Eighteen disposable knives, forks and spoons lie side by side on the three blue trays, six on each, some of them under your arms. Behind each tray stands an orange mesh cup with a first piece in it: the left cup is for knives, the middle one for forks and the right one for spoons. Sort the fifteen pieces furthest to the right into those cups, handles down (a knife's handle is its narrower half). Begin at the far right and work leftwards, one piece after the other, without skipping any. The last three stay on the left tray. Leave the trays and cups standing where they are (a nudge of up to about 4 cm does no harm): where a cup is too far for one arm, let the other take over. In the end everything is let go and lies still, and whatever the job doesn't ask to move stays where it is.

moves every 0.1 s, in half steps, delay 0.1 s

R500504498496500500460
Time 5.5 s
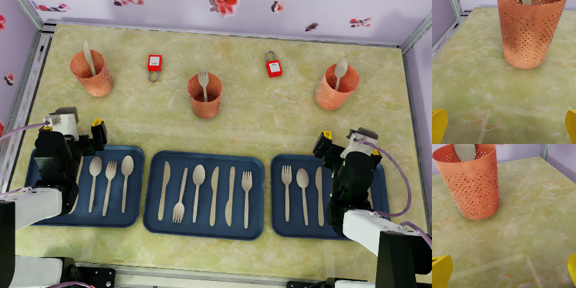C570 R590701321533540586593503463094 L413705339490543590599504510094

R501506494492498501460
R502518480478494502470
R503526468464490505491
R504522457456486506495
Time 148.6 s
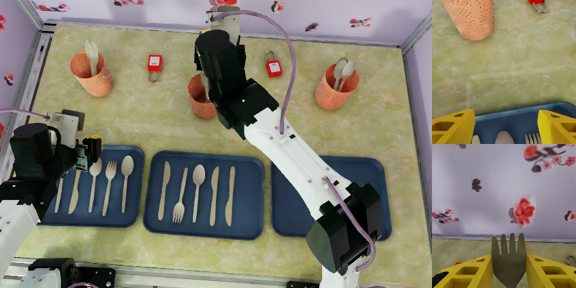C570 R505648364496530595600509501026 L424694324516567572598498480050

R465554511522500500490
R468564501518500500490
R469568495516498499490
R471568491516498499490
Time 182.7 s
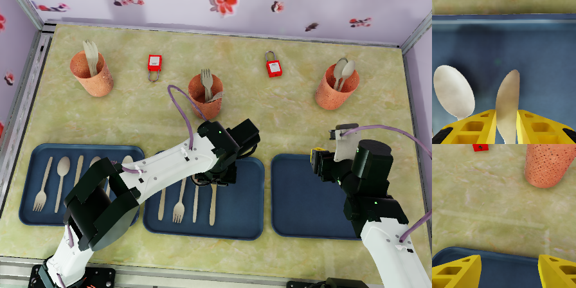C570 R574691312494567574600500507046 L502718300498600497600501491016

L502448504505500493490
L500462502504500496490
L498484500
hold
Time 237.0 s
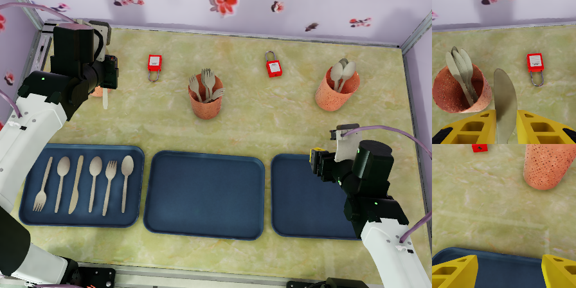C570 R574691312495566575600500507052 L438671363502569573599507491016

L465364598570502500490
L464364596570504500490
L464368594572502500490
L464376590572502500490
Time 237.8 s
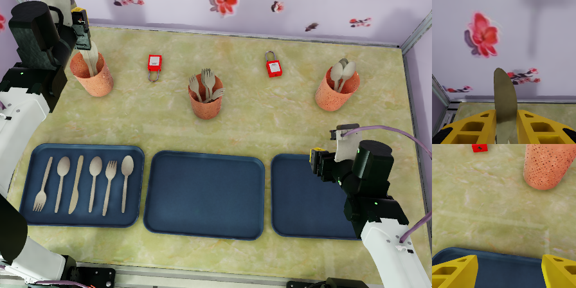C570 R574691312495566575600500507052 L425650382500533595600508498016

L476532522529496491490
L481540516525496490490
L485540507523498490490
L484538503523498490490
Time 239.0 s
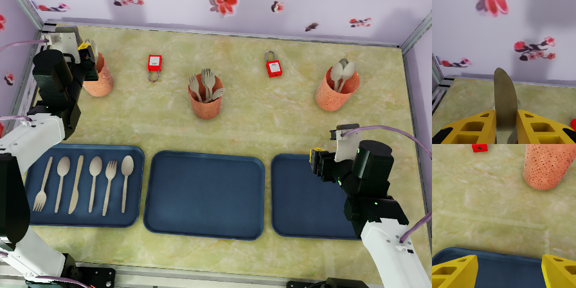C570 R574691312495566575600500507052 L419678380497530595600500503016

L492510503512498497490
L492508503512498497490
L492506505512498497490
L492504505512498497490
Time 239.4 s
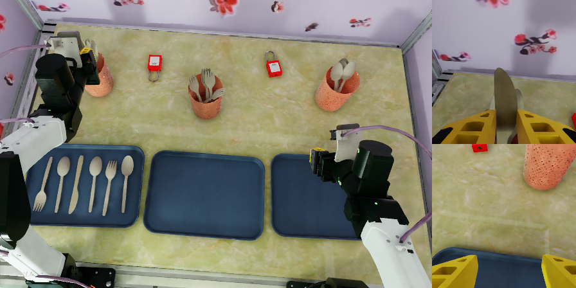C570 R574691312495566575600500507052 L419682379497531595600500503016

L492504505510498499490
L492502505510498499490
L493498507512498499490
L493496507512498499490
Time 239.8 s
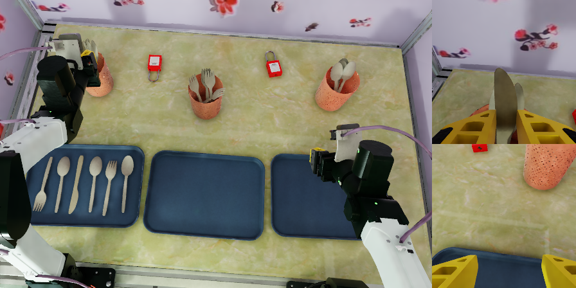C570 R574691312495566575600500507052 L419684378497532595600500504016

L493494507512498499490
L493492509514498499490
L493492509514498499490
L493490509512498499490
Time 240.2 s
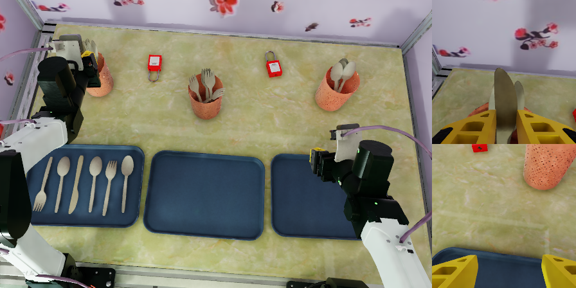C570 R574691312495566575600500507052 L419685378497532595600500504016

L493482507512500499490
L497474506512500499490
L501478506510500499490
L504486504
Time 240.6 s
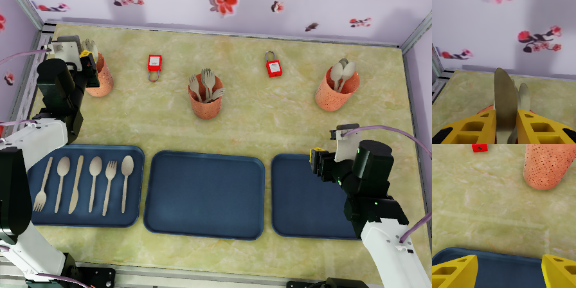C570 R574691312495566575600500507052 L417684379496529596600499505016

L504494502
hold
hold
L504502500
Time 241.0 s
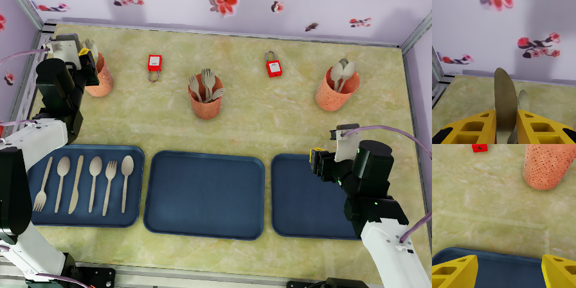C570 R574691312495566575600500507052 L417683380496527596600499505016

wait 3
L502502498498500500523
L500502498498500500523
L500502498498500500519
hold
hold
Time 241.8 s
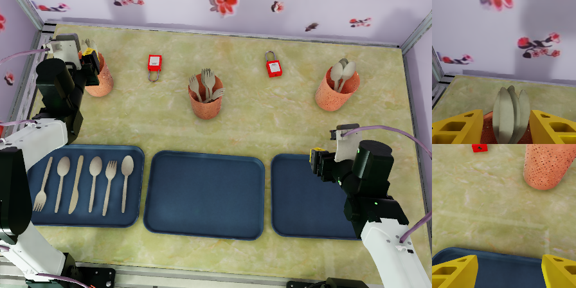C570 R574691312495566575600500507052 L417683380496527596600499505037

L500502498
L501496490
L500492482
L500484460494500501500
L501468440494500501500
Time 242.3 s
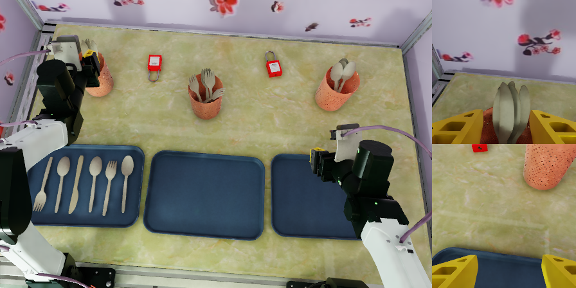C570 R574691312495566575600500507052 L417685378496529596600499505037

L503462425490498499500
L507470423486498499500
L511496423476498498487
L517522418468498499487
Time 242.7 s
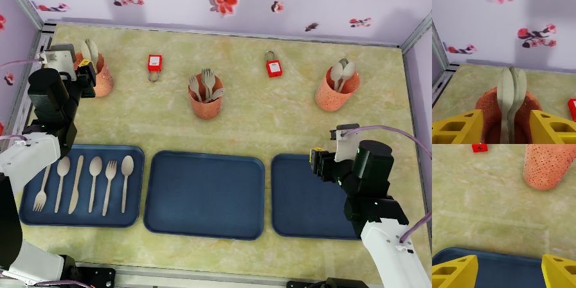C570 R574691312495566575600500507052 L418681368496533594600499505035

L515538418464498499493
L511544417462496501500
L509542417462494501500
L510536413462494501500
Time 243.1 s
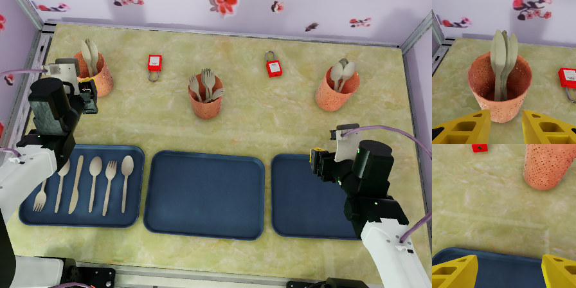C570 R574691312495566575600500507052 L421686357498548588600498504025

L512530411464494501500
L512528409466494503500
L512530409466494503500
L512532407464496503500
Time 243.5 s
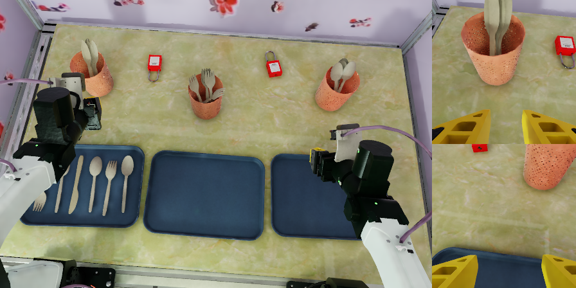C570 R574691312495566575600500507052 L424690345498561579600497504025

L510532407464496503500
L510530405464494503500
L511532403464494503500
L511532403464494503500
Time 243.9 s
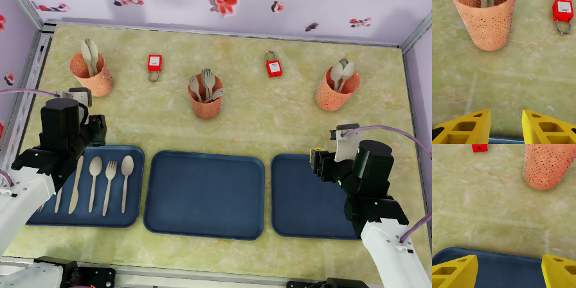C570 R574691312495566575600500507052 L428694333499572569600497504025

L509534401464494503500
L507532401464494505500
L509532401462496505500
L509530401462496505500
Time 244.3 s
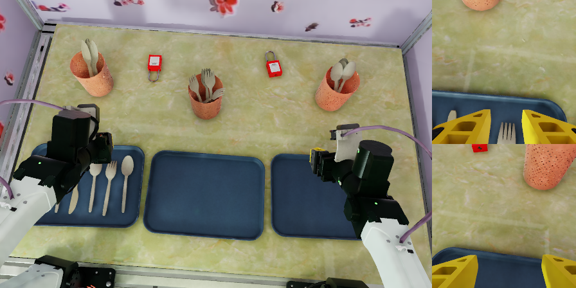C570 R574691312495566575600500507052 L432698321501582558600496504025

L511530401464498505500
L513526402466498503500
L507526403464494503500
L500526408464490501500
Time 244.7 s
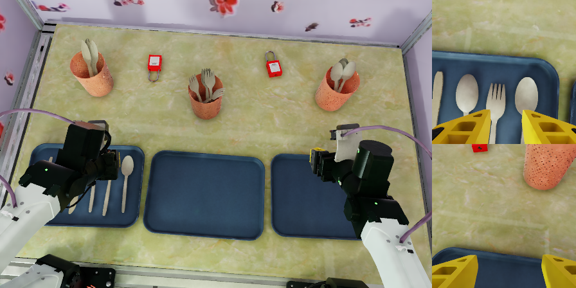C570 R574691312495566575600500507052 L436702309502589545600496504025

L493524418468490501500
L500518430474496502500
L507514439478504504500
L513512447482508504500
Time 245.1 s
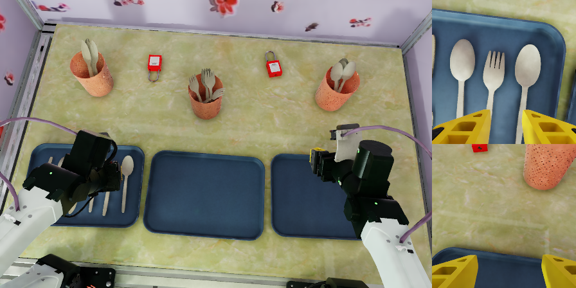C570 R574691312495566575600500507052 L438705301501594534600496507025

L510510453484508503500
L504510457486506503500
L501508462486506505500
L501510462486506505500
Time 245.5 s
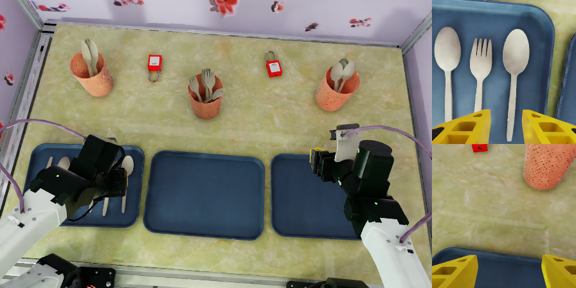C570 R574691312495566575600500507052 L441706298503595531600496504025

L503510462488508505500
L503512462489508507500
L499510466489506507500
L494506472491504507500
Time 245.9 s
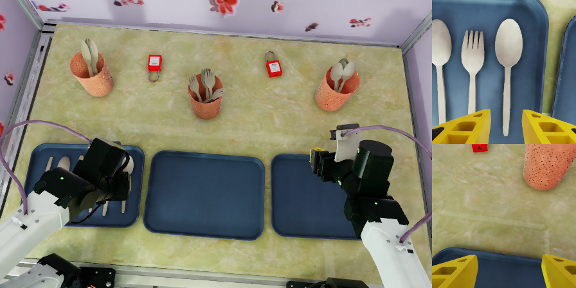C570 R574691312495566575600500507052 L443707296504595530600496501025

L488506475491502507500
L488506475491502507500
L488506475491502507500
L488506475491502507500
L490506479492502505500
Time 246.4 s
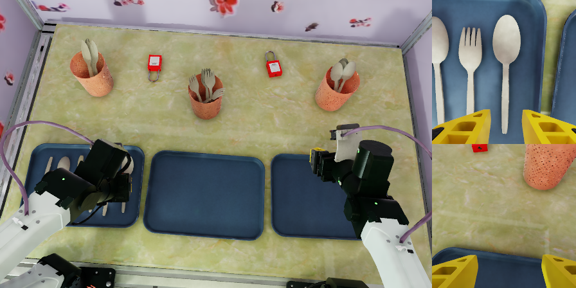C570 R574691312495566575600500507052 L443707295504596529600496499025

L491502485494502505500
L495500490
L498496496
hold
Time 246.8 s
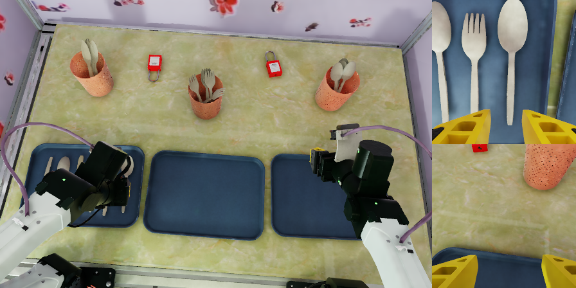C570 R574691312495566575600500507052 L442708292502597525600498499025

L500496504
L500498504
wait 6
L504518500
L510536497
L509558493
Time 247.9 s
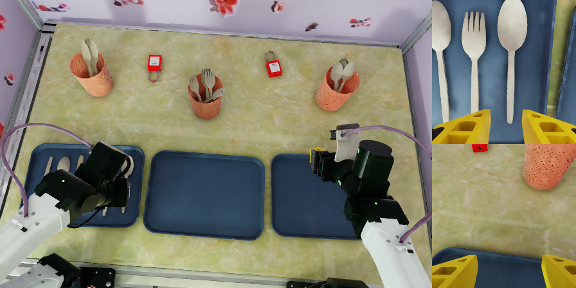C570 R574691312495566575600500507052 L442708291502597524600499498025

L510568501
L507560511
L510544519508496497500
L510528523510496495500
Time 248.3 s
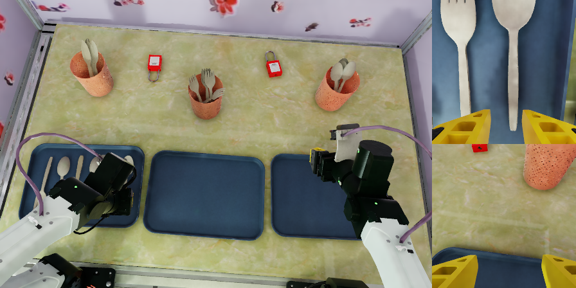C570 R574691312495566575600500507052 L442718288500598521600500496025

L510520521508496495500
L505518514506496497500
L503518510
L501518506
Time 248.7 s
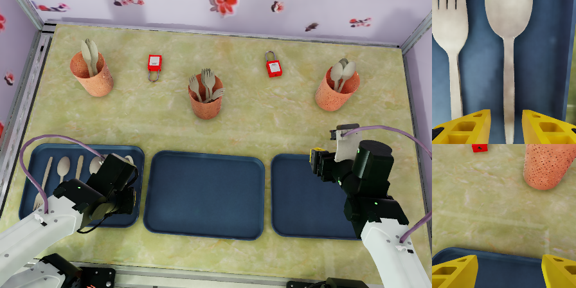C570 R574691312495566575600500507052 L443720289502597523600499496025

L500518504
L501514506
L501512506
L501510506
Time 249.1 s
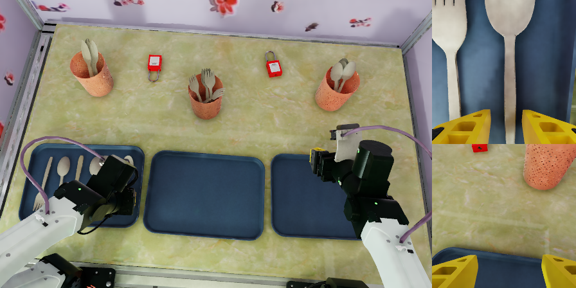C570 R574691312495566575600500507052 L443721289502597524600499496025

L501510506
L501510506
L500508504
L500504504
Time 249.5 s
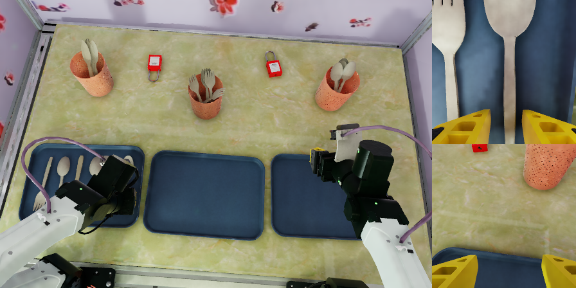C570 R574691312495566575600500507052 L443722289502597524600499497025

hold
L500502502502500500475
L500502500500500500475
L500502498500500500492
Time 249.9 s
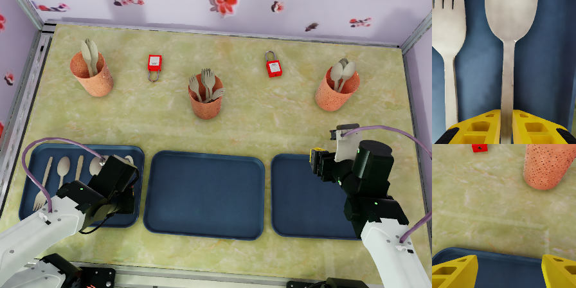C570 R574691312495566575600500507052 L443722290502597525600499498009

L500502498498500500493
L500488500498500500493
L502476502498500500493
L502454502
L502432504
L505422506
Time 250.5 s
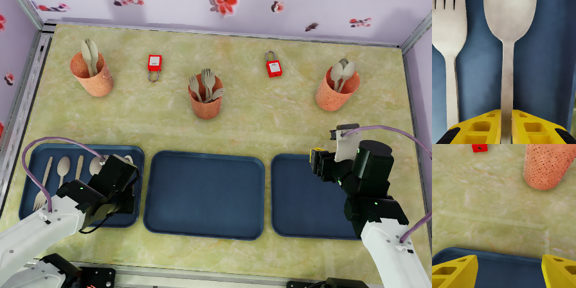C570 R574691312495566575600500507052 L443721290501597525600499498008

L502422502
L497446494
L495466490
L495476490
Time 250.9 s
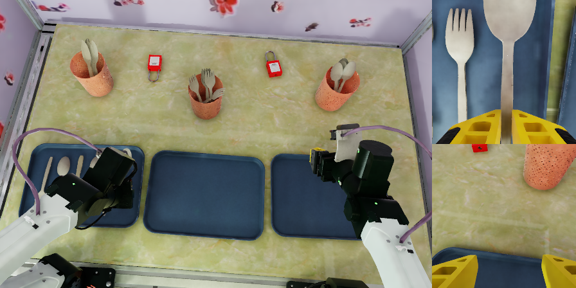C570 R574691312495566575600500507052 L444713292502597526600498498008

L498476496
L500476500
L502476502
L502478504
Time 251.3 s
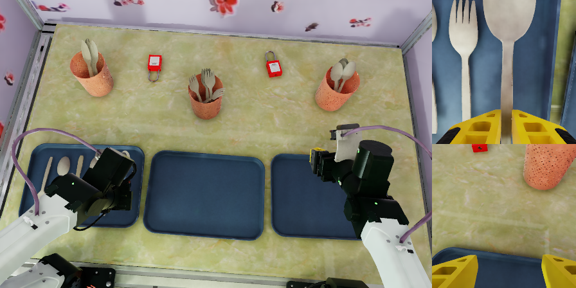C570 R574691312495566575600500507052 L443712291501597524600499498008

L502484502
L500494500
hold
hold
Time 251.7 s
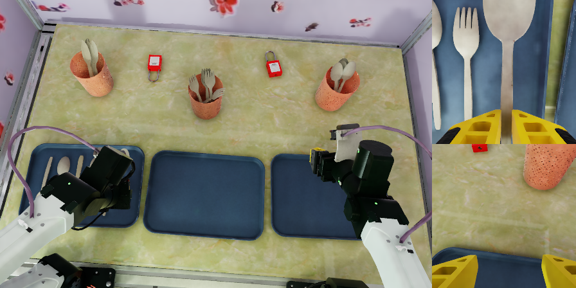C570 R574691312495566575600500507052 L443710291502597525600499498008

hold
hold
R492496503502496504520 L510496505502508496493
R484494503503492508520 L521490508503516492493
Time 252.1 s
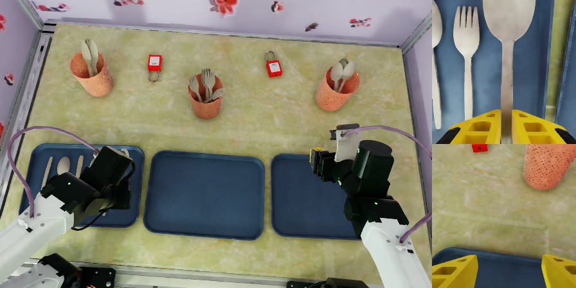C570 R574691312495566575600500507057 L443710291502597525600499498008

R465482507510482519511 L537482515505530484493
R445472511515472529500 L552472519508540475493
R431462514521466536500 L562466523509548471493
R427454515524462542500 L569462528513550467493
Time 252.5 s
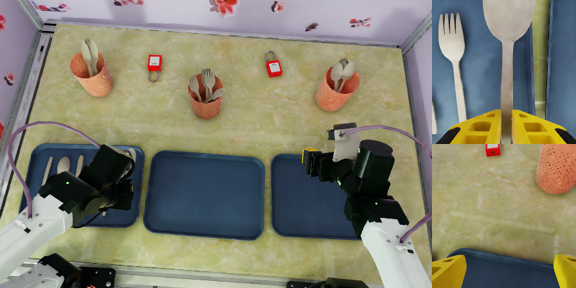C570 R570690313485563576599507514072 L447708291509597524599494486008

R427450513526460544500 L573458532517552462493
R426450507526460544500 L575456533519554462493
R426452503524458544500 L575452533520554460493
R428454500522456544500 L577446533522554460493
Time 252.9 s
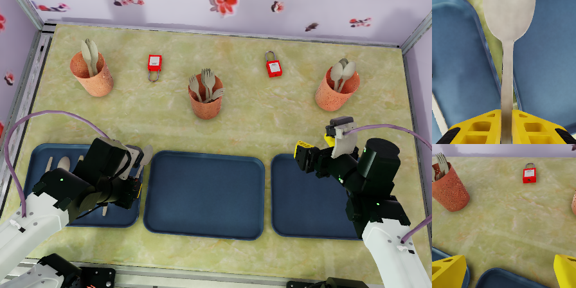C570 R562682316462548579592521532072 L455704293527593523592482465008

R432450498522456544500 L577446531522554458493
R433446494524454542500 L577448529522554458493
R435446488524452540500 L575448529522554458493
R436446486522452540500 L575448531522554458493
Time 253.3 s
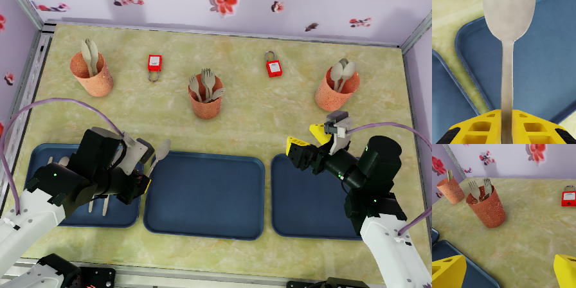C570 R553676318440530574579533551072 L464697296547586520577471444008

R434454482518450539500 L573446532522554458493
R434462480513446537500 L573444532524554456493
R435454472515444533500 L571444530524554456493
R434442462519442530500 L569444528524554456493
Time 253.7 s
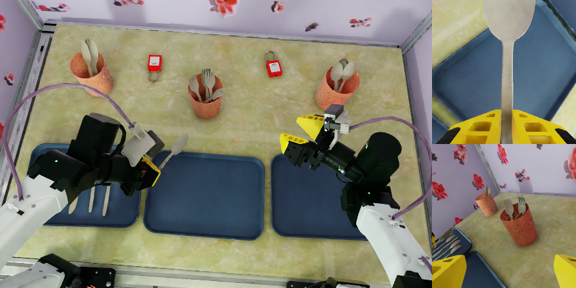C570 R546670319423511562561540568072 L472690299564576513557464426008

R432434456520442526500 L567444528526554453493
R434438456520442522500 L565444528526554453493
R430464476514446517500 L562446525524554452493
R428482498511450513500 L560446523524552452493
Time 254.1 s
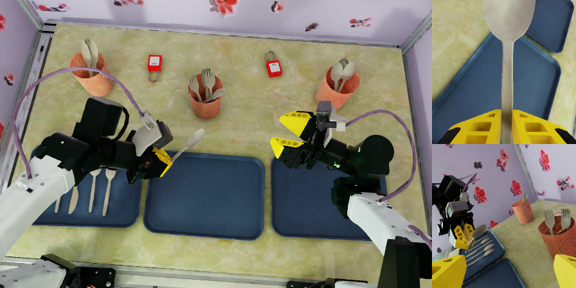C570 R536664316409495541536542584072 L481683302577563502533463413008

R429494518515466507500 L558446521524552452493
R440500527518480502500 L554450517520548452493
R458498520518490500500 L541462510515538461493
R463494511516492501500 L531476511509528469493
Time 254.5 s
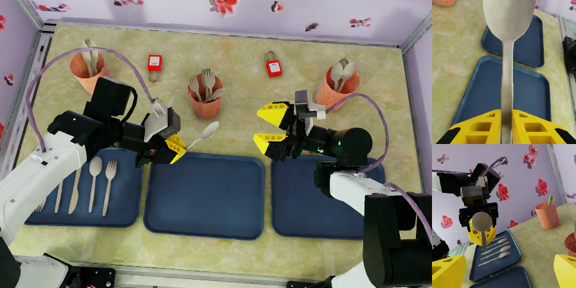C570 R526663319403490524519537591072 L489676306587549490507469405008

R466496503512494501500 L527488514504520478493
R464494499510494501500 L526492520502516482493
R468494501508494501500 L524496518499514486493
R474496504506496501500 L519498512499512486493
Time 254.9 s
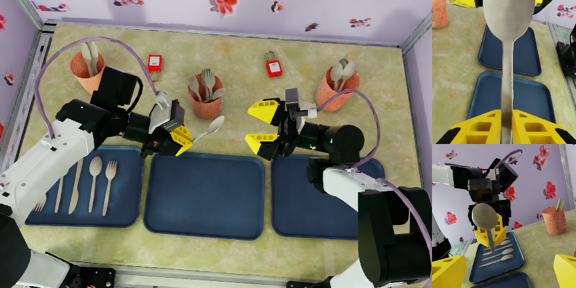C570 R522661319402489519514532594072 L492673309589543486498473404008

R480496506506498501500 L517500509497510488493
R482500504 L517504507495510490493
R482500504504498502500 L517506509495510490493
R482498504 L517506511495508490493
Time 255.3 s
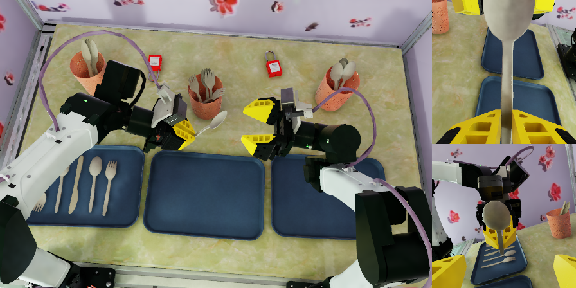C570 R519660318402488516512530595072 L494672312590542485496475403008

R484498505 L514508505495508490494
R487500507 L512506501495508492493
R489500509 L512506499495508492493
R491500509 L510506497495508492493
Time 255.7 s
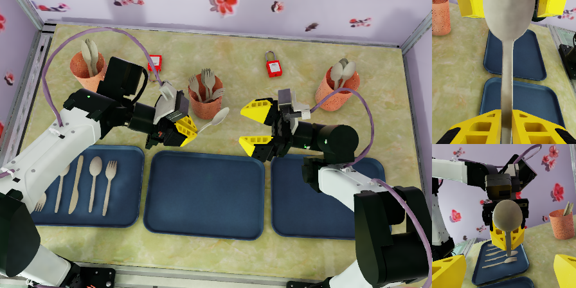C570 R518660317402488514510529595072 L495672314590541485495476403008

R491500509 L510508495493508493493
R491500511 L509508493493508493493
R493502511 L508508495493506493493
R497504508 L505502493497504494494
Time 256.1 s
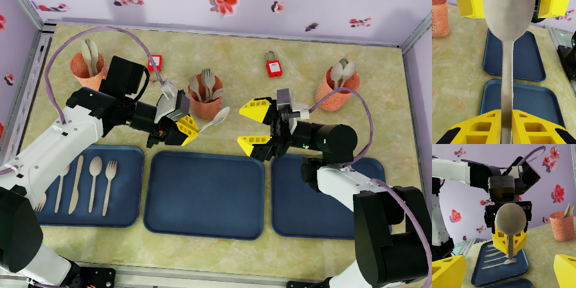C570 R517659317402487514510527596072 L496673314590540483493475404008

R499508508 L504498496
R500510504 L502500496
R500508502
R500506500
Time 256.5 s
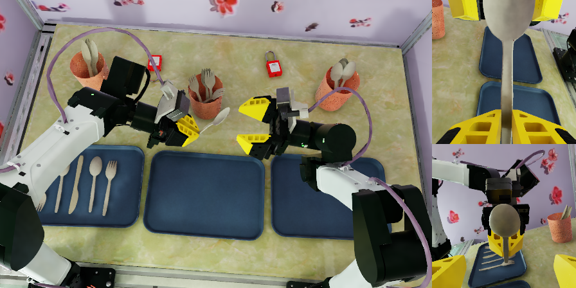C570 R517659318402487515511527596072 L496672314591538481491473404008

R500504500
L500504500
hold
hold
L500504500
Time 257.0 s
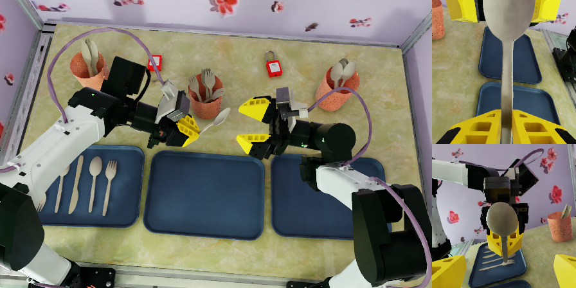C570 R517659318402487516511528595072 L496672313591537481491474404008

hold
hold
hold
hold
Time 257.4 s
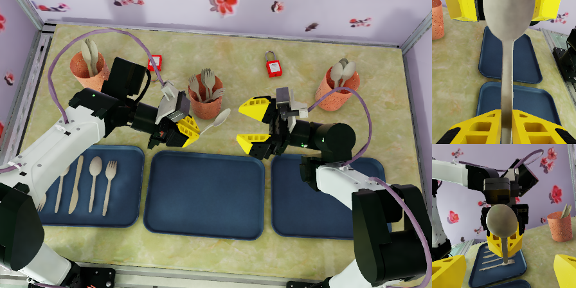C570 R517659318402487516511528595072 L496673313591537481491474404008

hold
R484500499
R472498501
R472496503
R474492506
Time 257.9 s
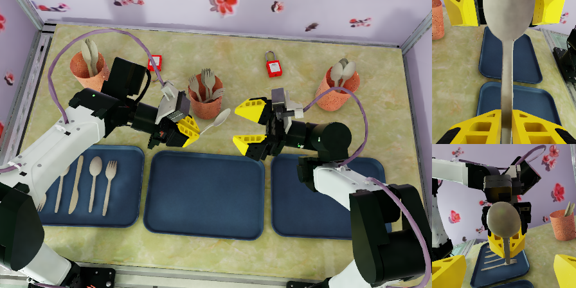C570 R514660318402487514510530595072 L496673313591537481491474404008

R479486510504504502500
R479486508506504501500
R480484506506502501500
R487486507506504501500
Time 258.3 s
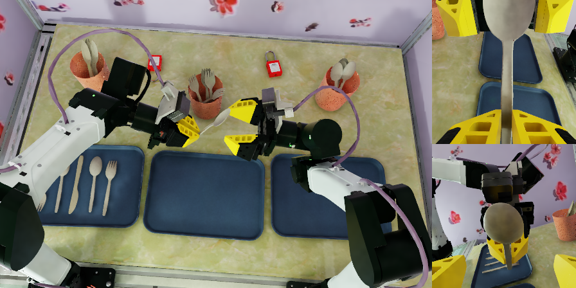C570 R510661318402488514510531595072 L496673313591537481491474404008

R487484507506504501477
R485486507506504501477
R484484505506502501487
R490484505508502501500
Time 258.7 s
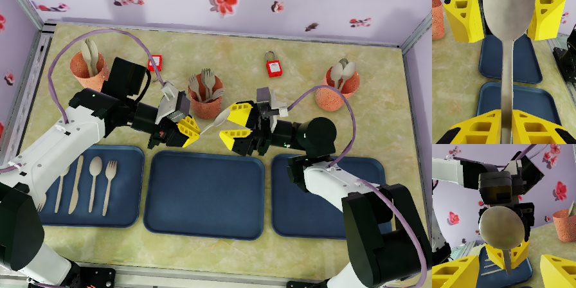C570 R508661318402488515510531595050 L496673313591537481491474404008

R496484504506502501500
R498486504506502501500
R498486504506502501500
R498486502508502501500
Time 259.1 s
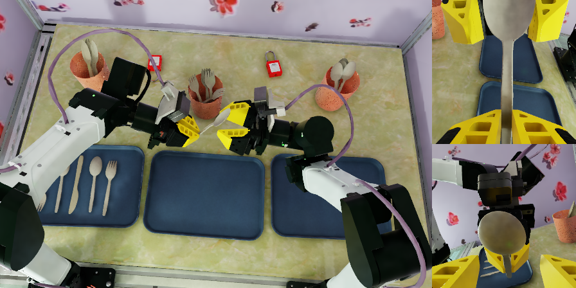C570 R507660319402488515511531594049 L496673313591538481491474404008

R498486502508502501500
R500486502506500499460
R500488500504500500460
R500492498502500500469
